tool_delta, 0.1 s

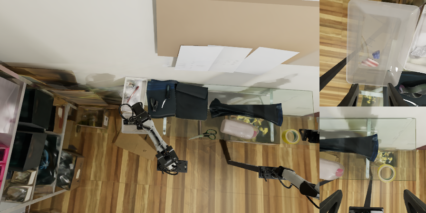R 842 1182 85, 1 88 47, 100 1 -5, 94. L -128 1358 150, -20 98 -3, -9 1 100, 43. Camera 1499, 0 98 19, 100 0 0

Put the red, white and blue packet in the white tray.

R500500500 L506505528500493500499
